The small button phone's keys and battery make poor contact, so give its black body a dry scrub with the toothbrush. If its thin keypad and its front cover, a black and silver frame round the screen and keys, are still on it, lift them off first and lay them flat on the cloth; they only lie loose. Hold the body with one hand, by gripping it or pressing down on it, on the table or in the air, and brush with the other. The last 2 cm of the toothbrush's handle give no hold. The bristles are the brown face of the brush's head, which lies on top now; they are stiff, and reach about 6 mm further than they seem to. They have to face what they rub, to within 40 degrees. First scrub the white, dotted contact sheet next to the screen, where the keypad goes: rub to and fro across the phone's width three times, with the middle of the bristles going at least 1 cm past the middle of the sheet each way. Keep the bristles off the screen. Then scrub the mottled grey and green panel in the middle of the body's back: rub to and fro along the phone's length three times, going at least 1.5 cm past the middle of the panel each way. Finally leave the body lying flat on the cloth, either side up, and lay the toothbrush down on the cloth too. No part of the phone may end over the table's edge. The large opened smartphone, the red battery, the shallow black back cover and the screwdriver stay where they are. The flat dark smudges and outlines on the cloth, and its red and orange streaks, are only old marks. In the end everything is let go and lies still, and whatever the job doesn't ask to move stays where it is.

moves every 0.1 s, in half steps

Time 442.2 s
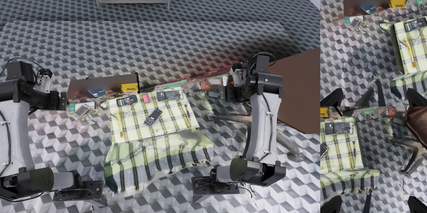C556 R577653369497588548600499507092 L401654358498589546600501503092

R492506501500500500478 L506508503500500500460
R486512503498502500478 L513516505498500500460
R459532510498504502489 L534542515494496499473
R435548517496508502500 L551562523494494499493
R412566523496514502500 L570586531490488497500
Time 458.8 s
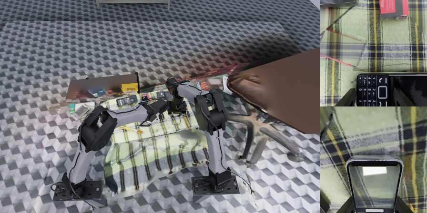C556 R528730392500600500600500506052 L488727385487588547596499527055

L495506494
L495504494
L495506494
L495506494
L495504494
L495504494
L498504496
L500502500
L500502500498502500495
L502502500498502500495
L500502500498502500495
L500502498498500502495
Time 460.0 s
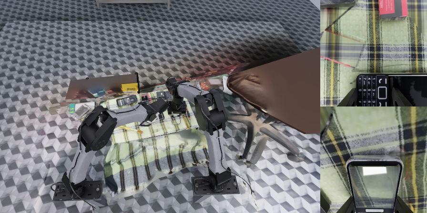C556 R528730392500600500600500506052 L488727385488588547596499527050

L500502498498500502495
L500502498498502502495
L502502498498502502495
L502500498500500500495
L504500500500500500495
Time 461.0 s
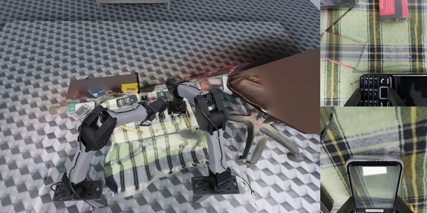C556 R528730392500600500600500506052 L488727386488588547596499527039

L504500498500500500508
hold
hold
hold
hold
R500500500500500500519 L500492502
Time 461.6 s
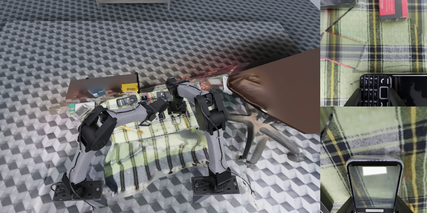C556 R527730392500600500600500506055 L488727386488588547596499527039

R500500500500500500519 L500486504502500498500
R500488502502500502512 L507470505504504496500
R502478504504500502500 L513454507507508493500
R501450510511500505500 L515438512509516491500
R498424516519500508500 L516424518511522489500
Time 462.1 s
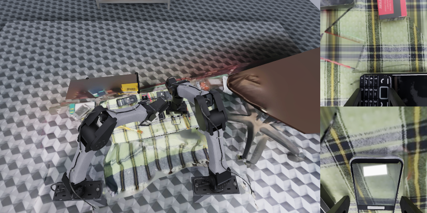C556 R527730392499600500600501507070 L488726385489588546597500524039

R492402523525498511500 L505416528511532489500
R486384536532494515500 L488410536513538489500
R480398538532486517500 L453418553513540493500
R476424535528478517500 L433430566512542497500
R467444530526462521500 L425448570514534497500
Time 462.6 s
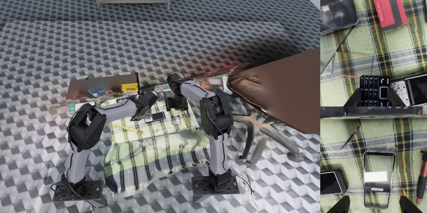C556 R526720393495599510599504513070 L479723390497590543600501505039

R460452524527450525500 L425460572516528496500
R452448517532434533500 L448468558517522494500
R446440518536424538500 L471470549519518492500
R441436514541414542500 L496476539519514492500
R437436515543408546500 L507484531519510490500
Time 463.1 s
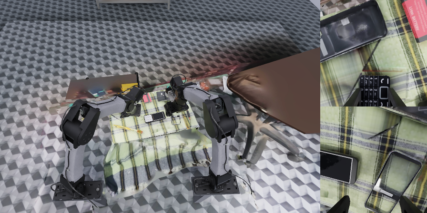C556 R522721390477597511586515549070 L467727396499591542600503496039

R437438511543406546500 L509492525517506492500
R437440509543404548500 L504502522513502493500
R438438505544402550500 L502500520512502495500
R440438500542402550500 L502500520512500495500
R441440498542404550500 L500498518510500495500
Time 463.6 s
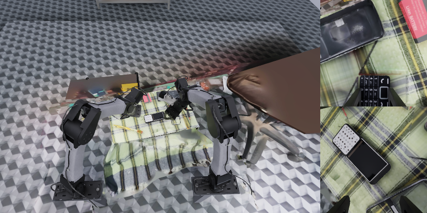C556 R515720387452588504544520588070 L468729396501590544600502494039

R443448494537404548500 L500498516508500497500
R445458496533410547500 L498498514508500497500
R450462499529414545500 L497496512508500497500
R454460503525426542500 L497496512508500497500
R458458506522436538500 L497496512508500497500
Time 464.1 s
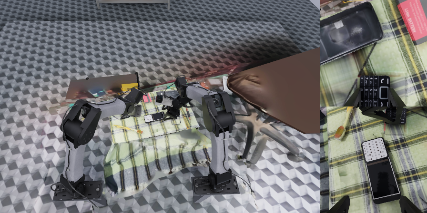C556 R509720387438578488493509599070 L468729397502589545600501494039

R464456506518452532500 L497496510
R470458505513464527500 L497496506
R476460503507476523500 L496496504
R478462504504484520500 L496496502
R482464504502490518500 L496496500
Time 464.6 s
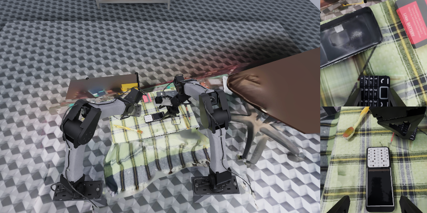C556 R506719388435574482475502597070 L468729398503588547600501493039

R482464504500494516500 L496498500
R483462506500496516500 L496498500
R483464506500498516500 L498496500
R483464506500498516500 L498496498
R487468505499498512500 L498498498
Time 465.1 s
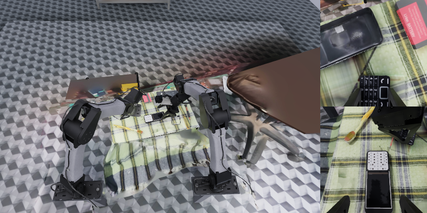C556 R505717388433572481473500596070 L468729398503588547600501493039

R490478503499498510500
R496488500
hold
hold
R502504502
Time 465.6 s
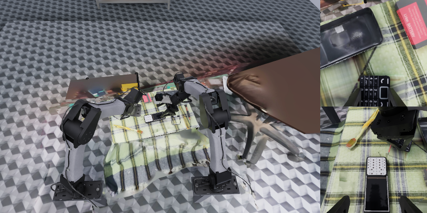C556 R504715388430569480472500596070 L468729398503588547600500493039

R502502502
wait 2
L498498498498500500517
L498498498498500500517
L498498498498500500511
hold
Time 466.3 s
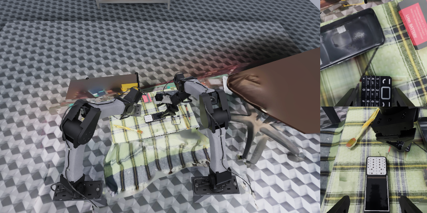C556 R504715388430569480472500596070 L468729398502588547600500494055

L502498498
L502498498
L504486502502500498500
L506474503506500497500
L509446509511500493500
L511420513517502490500
L518400520521504488500
L525390527527508485500
L531412523523518486500
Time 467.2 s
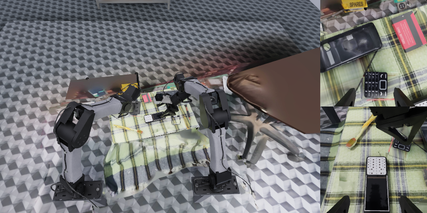C556 R504715388430569480472500596070 L468720398505586551600498493056

L534434516521526488500
L533454505519542488482
L534462494519556488482
L529458485523572486490
L528450479526582483500
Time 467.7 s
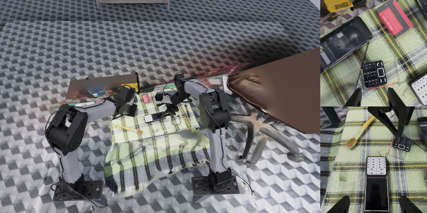C556 R504715388430569480472500596070 L466720393520586547595495469038

L523450471528592481500
L523450467528598479500
L522454461528600479500
L519458456528602479500
L519460448528604479500
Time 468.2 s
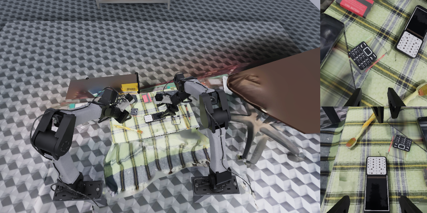C556 R504715388430569480472500596070 L462719384547582533567491426038

L512464438524604479500
L507466433522604480500
L505468431520602480500
L506464445520596480500
L507468457518590478500
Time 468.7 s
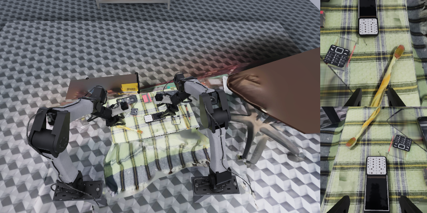C556 R504715388430569480472500596070 L458716374564576508518496402038

L506478465512578481500
L507484469508566483500
L510484477506550483500
L512484485504538485500
L513484491501524486500
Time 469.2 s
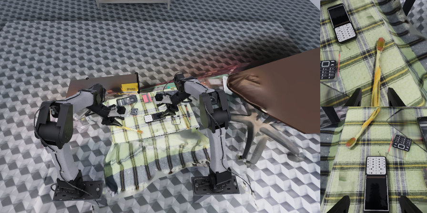C556 R504715388430569480472500596070 L456716371567574490485501401038

L515484494499516488500
L516486496499510488500
L516486500497506488500
L516488502497504488500
L517488504497504488500
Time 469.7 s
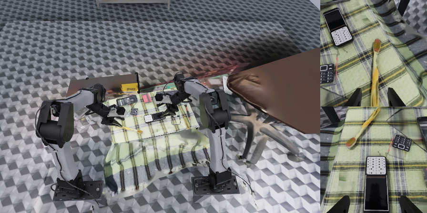C556 R504715388430569480472500596070 L457715370568573487480501402038

L514490502497502490500
L510492499497502494500
L506494497
hold
hold
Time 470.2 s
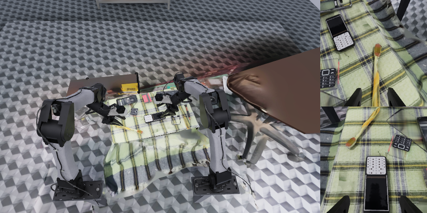C556 R504715388430569480472500596070 L458714370570570486479501402038

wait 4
R498508500 L502510500
R498516502 L502518500
R496540504 L506542497
R495562507500502498500 L508564495502502500500
R495574507 L509576493
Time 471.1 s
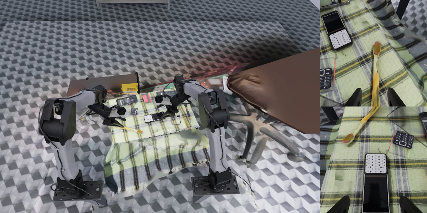C556 R504720389431569480473500596070 L458719370570570484479499402038

R495570507 L508576495
R493550509 L504558502506500499500
R493536507 L503546506508500499500
R493524507 L503532506506500499500
R494518503 L502524502
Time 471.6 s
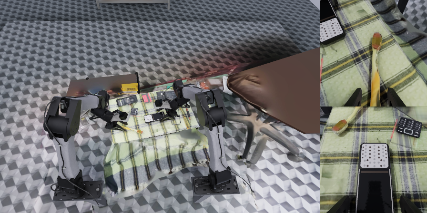C556 R504728390431570481473499596070 L459727370570570484478499402038

R494514501 L502518498
R496510498 L502514498
R496510496 L502512496
R496510496 L502512496
R496510496 L502510496
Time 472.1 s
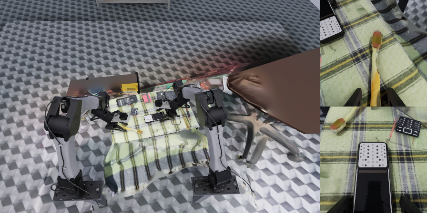C556 R504729390430569482473499596070 L459729370570570484478501403038

R496508496 L500506498
R498506496
R500506498
R500504498
R500504498
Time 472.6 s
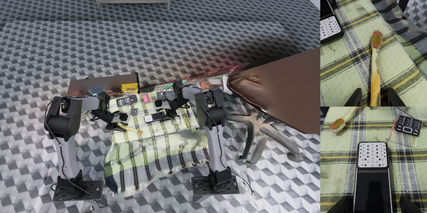C556 R504729390430569482474500597070 L459729370570570485478501403038

R500504498
R500504500
R500504500
R500504500
R500504500
R500504500
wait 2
R502504500500500500460 L500502498500500502462
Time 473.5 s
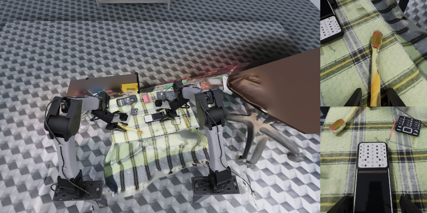C556 R504729390430569481474500597060 L460729370570569485478501402027

R502504500500500500460 L500502498500500502462
R502502502502500500460 L498500498500500502485
R502502504504500498460 L498502498500500502490
R502502504504500498460 L498502498500500502490
R502502502504500498460 L498502498500500502490
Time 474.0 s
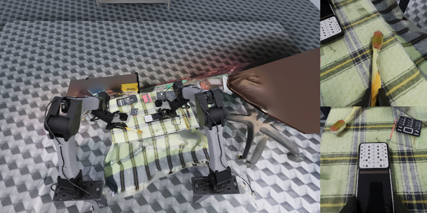C556 R503729389430568481474501597047 L460729370571569485478501402011

hold
hold
hold
hold
R502492502502500500490 L498494500502500502490
R500480504504498502490 L498488504504500502490
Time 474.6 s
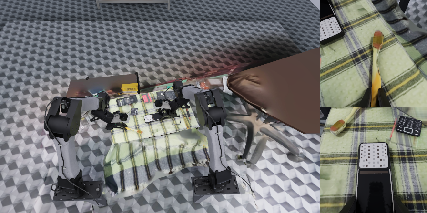C556 R503729389430568481474501597047 L460729369571569486478502402011

R490436523521498508490 L503458514502488500490
R483394544536498514490 L507430523500476498490
R467382566553494525490 L513410529483458494490
R450372582566492533490 L522398534473444489490
R436374583571488541490 L525408529456434485490
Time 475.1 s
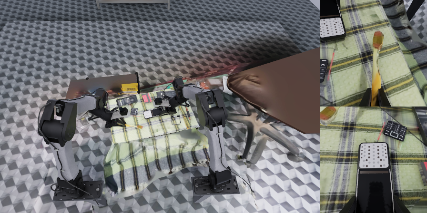C556 R502726396428569491474484595047 L459721371570571492499490401011

R430382578571486545490 L529418523444430480490
R425382566570480549490 L532422521437428475490
R423384554568478551490 L534420520435428471490
R426386542566474551490 L532414521434430469490
R427392532564472550490 L533408523436432469490
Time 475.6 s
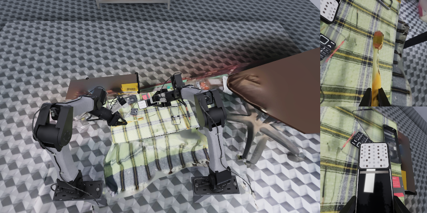C556 R493719409417555510474447581047 L461715371575566497541449424011

R430394524563470548490 L532406521436436467490
R433402515561468546490 L530406521434438467490
R440408502559468544490 L528406519432440465490
R443410496561466544490 L526406519432442465490
R446406486563464542490 L522404518430444463490
